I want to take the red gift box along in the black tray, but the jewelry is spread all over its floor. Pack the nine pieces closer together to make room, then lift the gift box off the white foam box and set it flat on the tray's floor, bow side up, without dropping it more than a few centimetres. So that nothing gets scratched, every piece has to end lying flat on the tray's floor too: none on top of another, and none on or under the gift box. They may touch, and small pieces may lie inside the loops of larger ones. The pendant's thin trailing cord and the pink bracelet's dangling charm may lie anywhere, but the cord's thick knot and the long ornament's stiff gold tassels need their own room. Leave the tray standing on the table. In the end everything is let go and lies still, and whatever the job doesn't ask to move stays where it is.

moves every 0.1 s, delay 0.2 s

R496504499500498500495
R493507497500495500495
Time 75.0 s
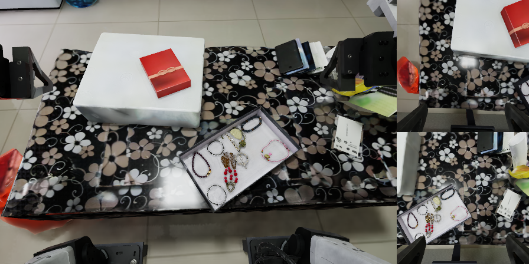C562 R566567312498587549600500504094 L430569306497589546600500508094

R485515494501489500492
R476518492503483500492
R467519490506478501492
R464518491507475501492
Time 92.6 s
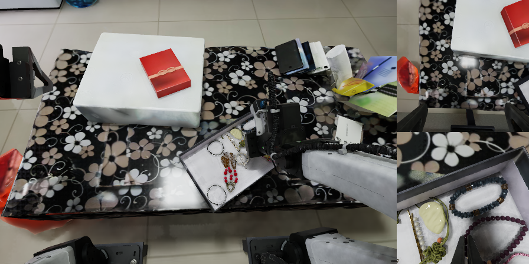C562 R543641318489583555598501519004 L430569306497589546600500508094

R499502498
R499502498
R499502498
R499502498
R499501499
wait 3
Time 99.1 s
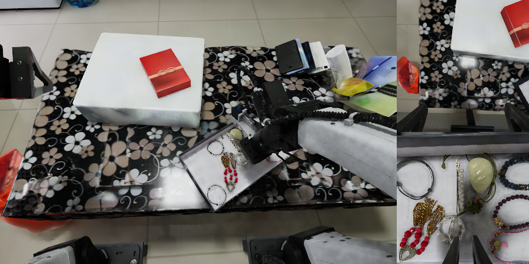C562 R538637304489598516585501552016 L430569306497589546600500508094

R498510506503502502500
R498507507504502502500
R498506508504502501500
R499506508504502501500
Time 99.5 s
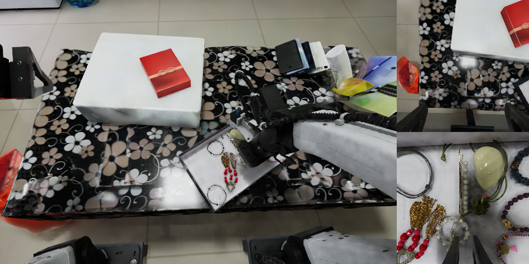C562 R538640302489598513586503552016 L430569306497589546600500508094

R499505508504502501500
R499504507503502501500
R499501508504501501500
R499501508504500500500
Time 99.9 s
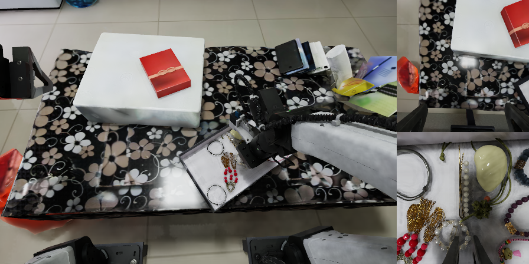C562 R537641303489598514586503552016 L430569306497589546600500508094

R499500508504500500500
R499500507504500500500
R499500507504500500500
R500500507504500500500
R500500508504501500500
R500500508504501500500
R500500508504501500500
R500500508504501500500
R500500508504500500500
R500500506503500500500
R501501505
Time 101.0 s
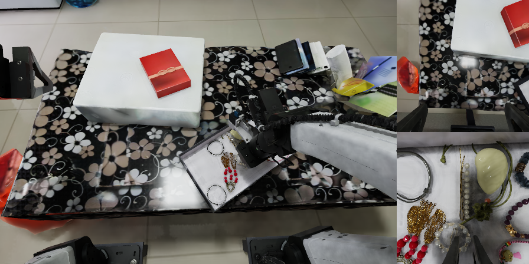C562 R537641303488598515585502552016 L430569306497589546600500508094

R501501505
R501501505
R501501504
R501501504
R501501505
R501501505
R501501504
R501500504
R501500504
R501500504
R501500504
R501500504
R501501504
R501501503
R502501502
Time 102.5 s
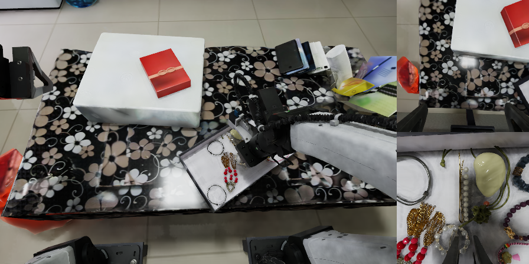C562 R537641304488598516585502552016 L430569306497589546600500508094

R502500501
R502501501
hold
R502501501500501499495
R502501500500501499495
R502501500500501499494
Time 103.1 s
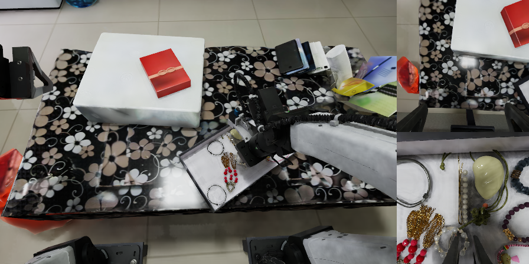C562 R537641304488598517585502552015 L430569306497589546600500508094

R502501500500501499495
R502501500500500499495
R502501500500500499495
R502501500
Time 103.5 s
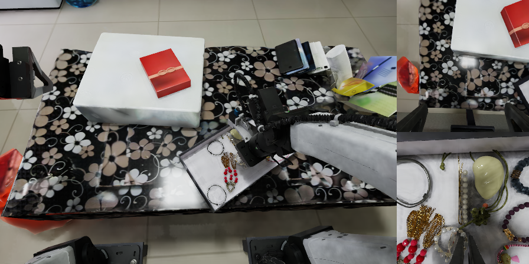C562 R537641304488598517585502552005 L430569306497589546600500508094

R502502500
R502502499
R502502499
R502502499
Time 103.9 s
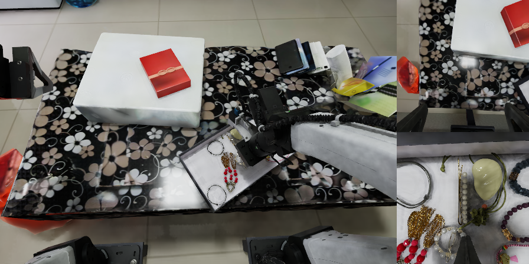C562 R536641305488598518585501552000 L430569306497589546600500508094

R502487499499501499506
R502472498
R494461495500502500500
R487451493501504500500
R475459486502507500500
R470472479501511499500
R473484476499514499500
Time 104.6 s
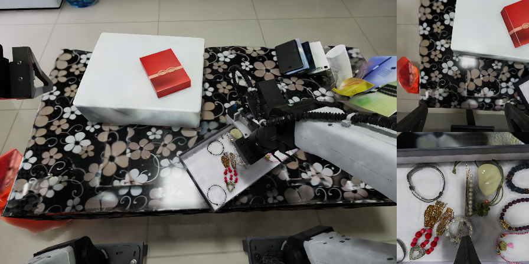C562 R533633304487598517585502552000 L430569306497589546600500508094

R474487478500517499500
R476487481501518499500
R476486483502517499500
R484486490503515500500
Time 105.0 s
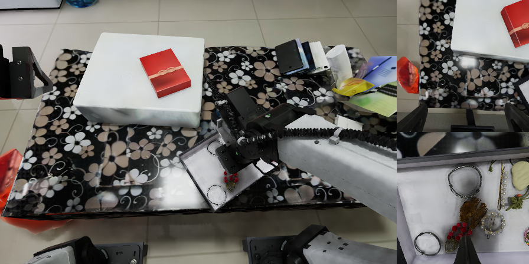C562 R522631296489598516588503548000 L430569306497589546600500508094

R488489495503514500500
R490493499504512500500
R489495499504510499500
R491496500503508499500
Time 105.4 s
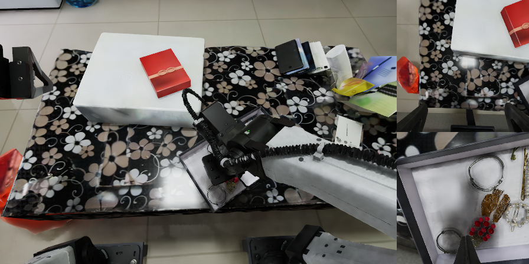C562 R515631290491598516592502539000 L430569306497589546600500508094

R495499503503507499500
R498500506503506500500
R498501507504504500500
R498503507504503500500
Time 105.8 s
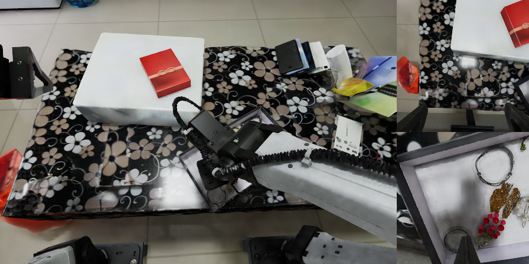C562 R513632288493598516594502534000 L430569306497589546600500508094

R499506505503502500500
R501505504503502499500
R501502504503502499500
R500499504503502500500
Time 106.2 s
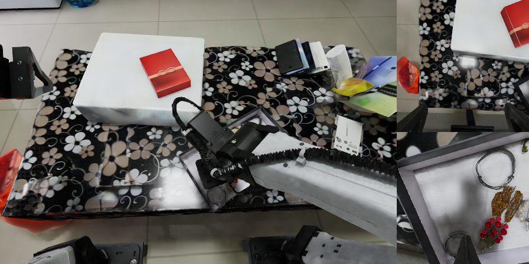C562 R512634289492598517594502533000 L430569306497589546600500508094

R500499504503502499500
R501499504503502499500
R501499503503502499500
R502499503503502499500
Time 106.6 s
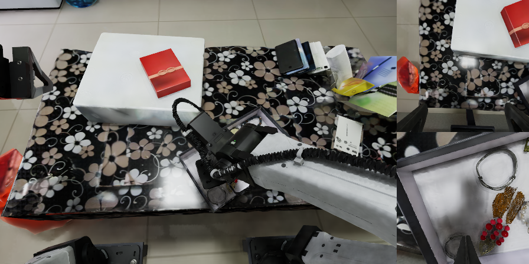C562 R512635289492598517595502532000 L430569306497589546600500508094

R502499503502502499500
R502498503
R501498503
R501498503502501499500
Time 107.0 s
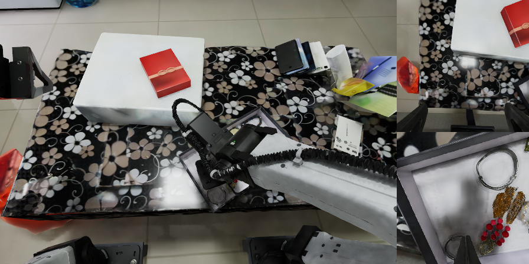C562 R512635289492598517595502532000 L430569306497589546600500508094

R501498503502501499500
R502498503502501499500
R501498503502501499500
R501498503502501499500
R501498503503501499500
R502498504503501499500
R502498503502501499500
R502498503
R502498503502501499500
R502498503502501499500
R502498503
R502498503
R501498503
R501498502
R500498502
R500498501
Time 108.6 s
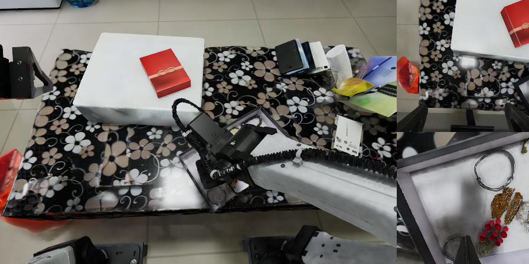C562 R513635289493598518595501532000 L430569306497589546600500508094

R500498501
R502491502
R504483504
R515479509501501500514
R524475516501501501510
R532477521502500501511
R535482522501498501505
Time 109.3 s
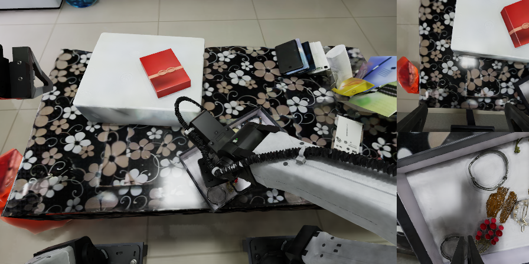C562 R515634291494598518595500530008 L430569306497589546600500508094

R532486519500496502500
R530489517499495502500
R525489514499494503500
R520489512500493504500
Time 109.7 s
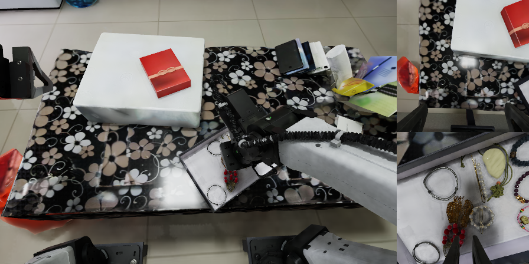C562 R529631299497598521597497524015 L430569306497589546600500508094

R512495508500493504500
R505499506500493504500
R500503505500494504500
R499506504500495505500
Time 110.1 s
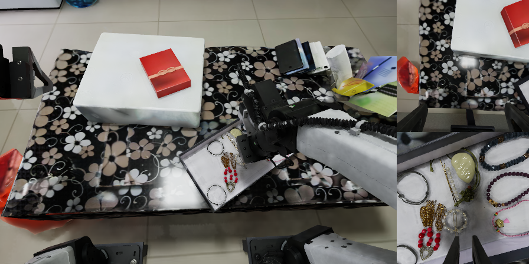C562 R538632303498598520597497525015 L430569306497589546600500508094

R497508503500496505500
R496510501499497504500
R494510501500497504500
R494510501500498504500
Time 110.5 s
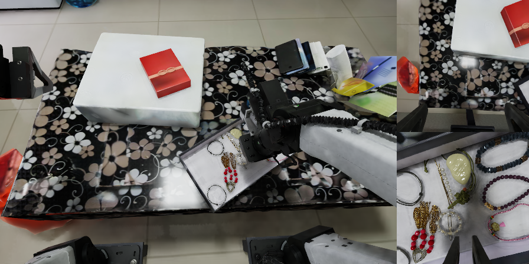C562 R539633303497598520596497528015 L430569306497589546600500508094

R494510501500498504500
R494506501500498504500
R494503501500498504500
R494501501500498504500
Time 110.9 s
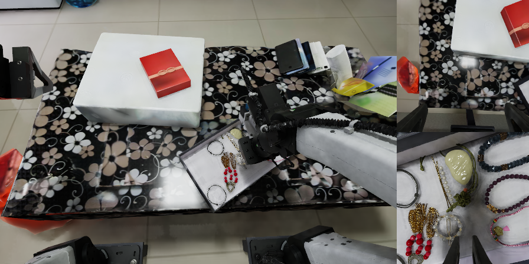C562 R539636303497598520596497528015 L430569306497589546600500508094

R494501500500498504500
R494501500499498504500
R494501500499498504500
R494501499499498504500
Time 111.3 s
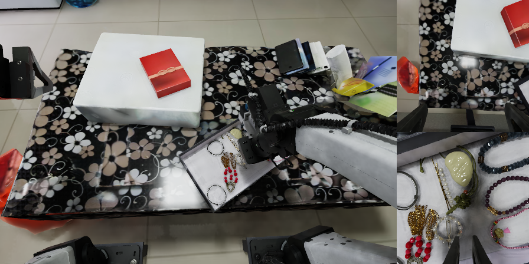C562 R539636304497598520596497528015 L430569306497589546600500508094

R494501500499498504500
R494501499499498504500
R494501500499498504500
R494501500499498504500
R494501500499498504500
R494501500499498504500
R494501500499498504500
R495500500500498504500
R497500500
hold
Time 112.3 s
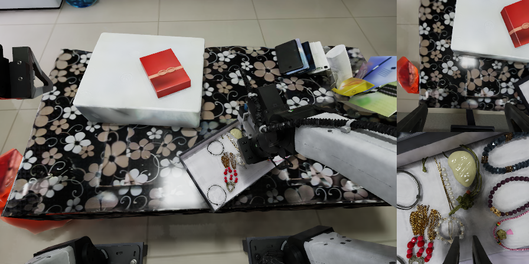C562 R538637304495598520596499529015 L430569306497589546600500508094

hold
hold
hold
hold
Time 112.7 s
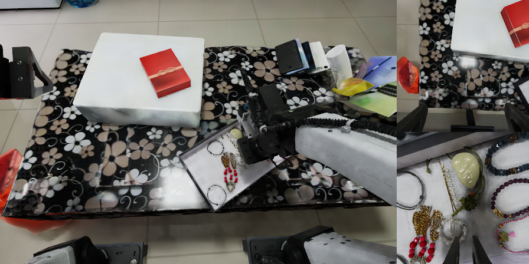C562 R538637304493598520595501530015 L430569306497589546600500508094

hold
R500498501
R500498501
R500503502
R500508503501501500500
R500508503
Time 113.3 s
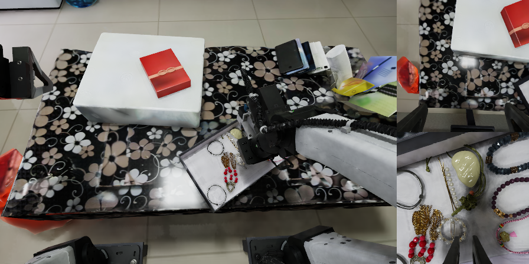C562 R538637303493598519595501530015 L430569306497589546600500508094

R500510502
R500510502
R500512501
R500510501
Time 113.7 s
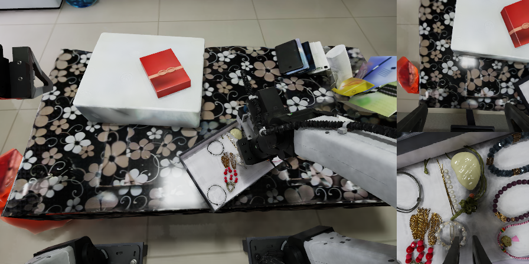C562 R538639304493598521595501530015 L430569306497589546600500508094

R500509501
R500509502
R500507501
R500506500
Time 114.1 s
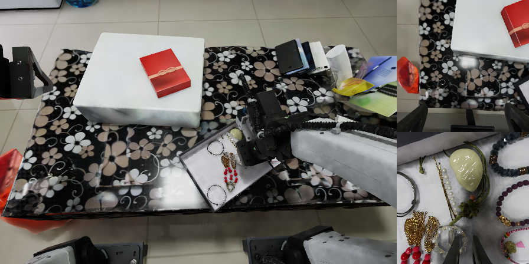C562 R538641304493598521595501530015 L430569306497589546600500508094

R501505499
R501506498
R501506498
R501506498
R502506498
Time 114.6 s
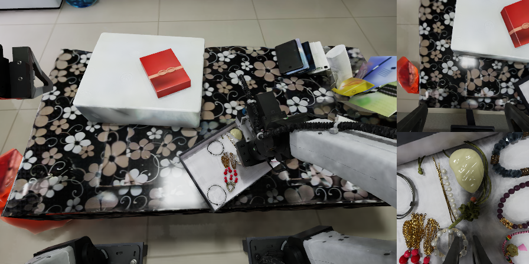C562 R538642304492597521595501530015 L430569306497589546600500508094

R502506498
R502506498
R502506498
R502504499
R502502501
hold
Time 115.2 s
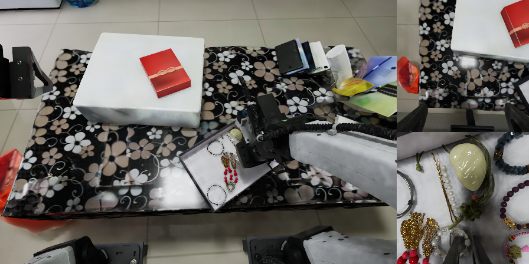C562 R538643303492598520595502530015 L430569306497589546600500508094

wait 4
R501501500499500499495
R501501500499500499495
R500501500499500499494
R500501500499500499495
R499501499499500500495
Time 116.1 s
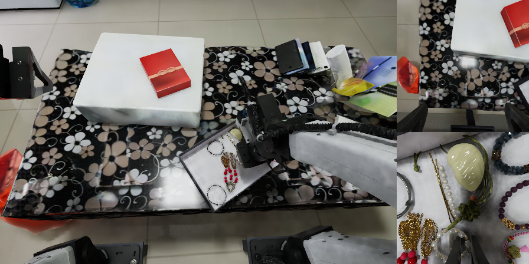C562 R538643304493598521595501530011 L430569306497589546600500508094

R499501499499500500495
R499501499498500500495
R499501499498500500495
R500488499499500499506
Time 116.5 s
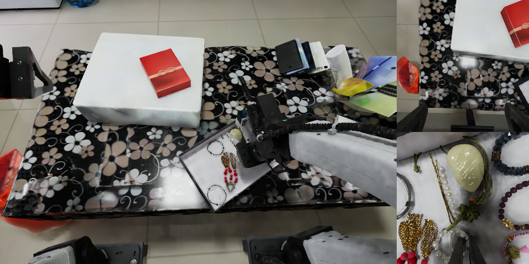C562 R538643304492598521595501530007 L430569306497589546600500508094

R500474499
R496460497499501500500
R491449497500502500500
R480452490501506500500
R471462480499509499500
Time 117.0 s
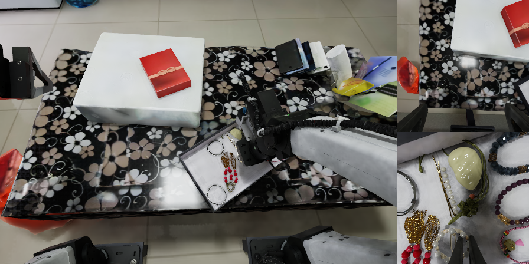C562 R538639304493598520596501529007 L430569306497589546600500508094

R467476471498512498500
R469483472498516498500
R473484477500518498500
R474484483502518499500
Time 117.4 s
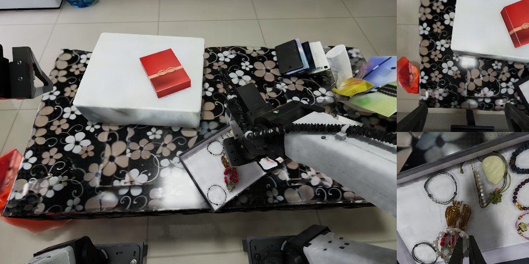C562 R526631299492598519596502526007 L430569306497589546600500508094

R476486486503517499500
R481489489502515498500
R489497492501513497500
R495502496502511497500
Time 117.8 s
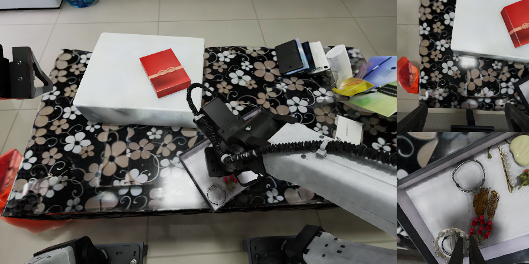C562 R516630293494598519599503515007 L430569306497589546600500508094

R498504498502508497500
R498504499502506498500
R499502500503504498500
R500503501503502498500
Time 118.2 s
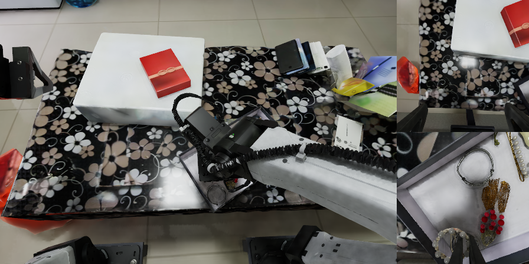C562 R513632290497598518600502507007 L430569306497589546600500508094

R502505500503501498500
R503508500502501497500
R503508500502501497500
R502506501502501498500
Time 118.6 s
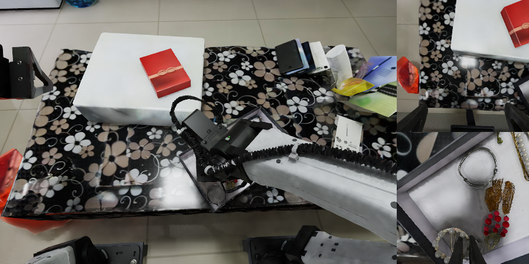C562 R512633290497598519600503505007 L430569306497589546600500508094

R502502501503501498500
R502500501503500498500
R503499500503500498500
R503499500502500497500
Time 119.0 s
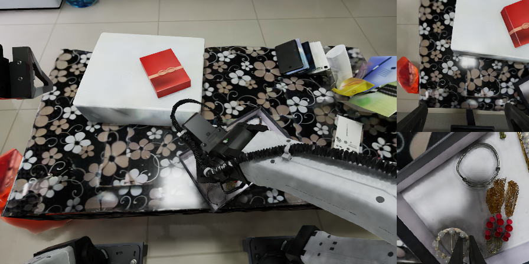C562 R512636290497598519600502504007 L430569306497589546600500508094

R504499499502500497500
R503498500502500497500
R503498500502500497500
R503498500502500497500
R503498500502500497500
R503497500502500497500
R503498500
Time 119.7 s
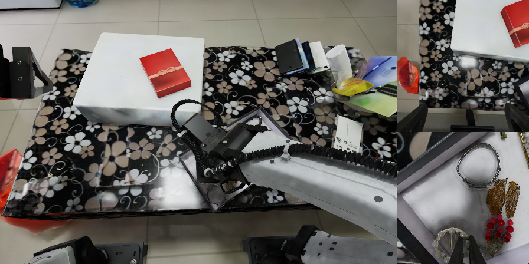C562 R512636291497598519600502504008 L430569306497589546600500508094

R503498500
R503498499
R502498499
R502498499
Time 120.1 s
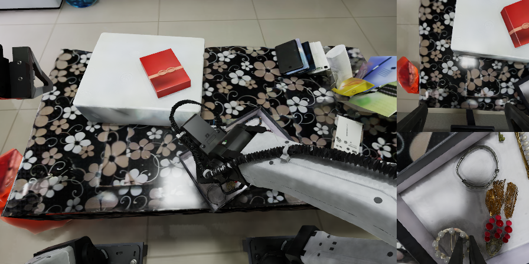C562 R512636291498598520600501504008 L430569306497589546600500508094

R502498499
R502498499
R502498499
R502498499
R501498499
R501498499
R501498499
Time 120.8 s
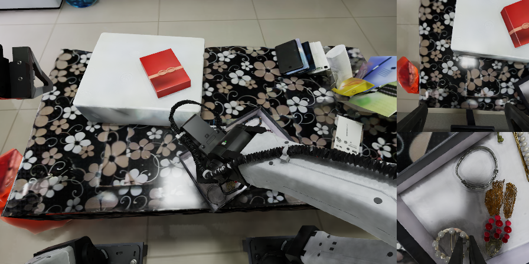C562 R513636291499598521600501504008 L430569306497589546600500508094

R501498499
R501498499
R501498499
R500500494499503499500
R498501489499505499500
R492504489500505500500
R490506492501504502500
R492508496501503502500
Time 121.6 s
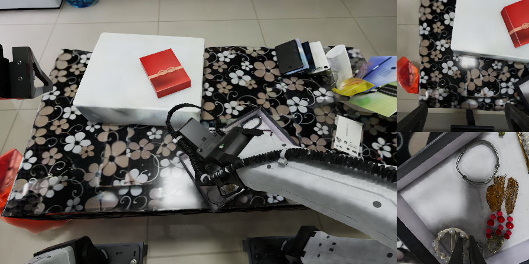C562 R512636289499598521600500503008 L430569306497589546600500508094

R495512499501503501500
R498515500
R499516501
R498512502
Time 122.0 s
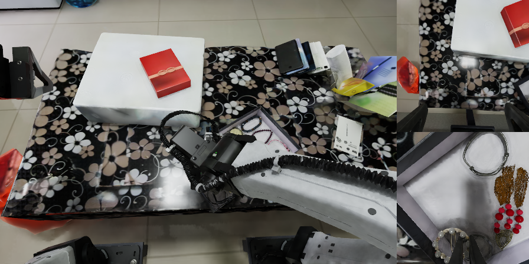C562 R510637287500598521600500500008 L430569306497589546600500508094

R497511503
R497512503
R498511502
R499509502
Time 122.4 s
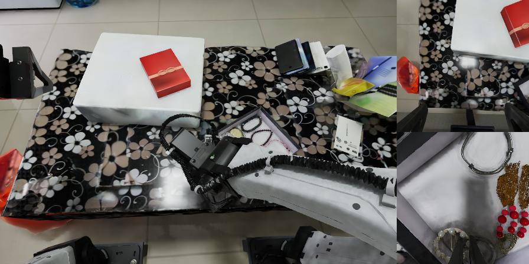C562 R510639287500598521600500499008 L430569306497589546600500508094

R499507501
R500508501500500500500
R500508500
R499507501
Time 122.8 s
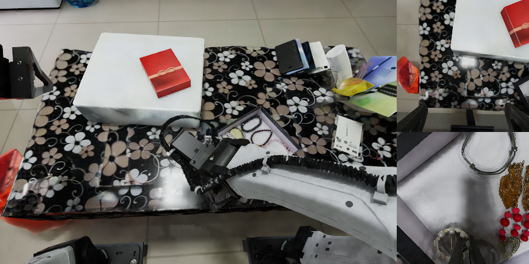C562 R510641287500598521600500499008 L430569306497589546600500508094

R499506501
R499505501
R499505501
R499505501
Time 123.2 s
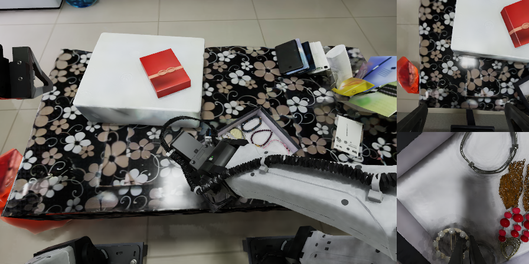C562 R510641287501598520600499499008 L430569306497589546600500508094

R499505501
R499505501
R499505501
R499504501
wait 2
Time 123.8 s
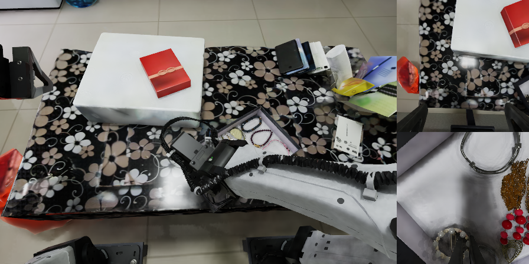C562 R510642287500598520600500499008 L430569306497589546600500508094

hold
hold
hold
R501500500500500500514
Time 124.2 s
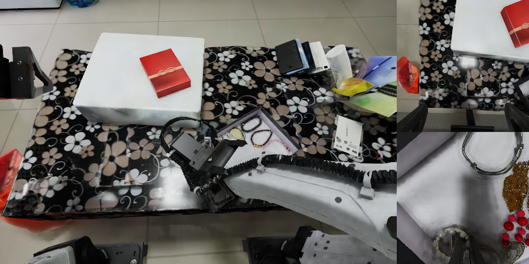C562 R509642287500598521600500499008 L430569306497589546600500508094

R501500500500500500506
hold
hold
hold
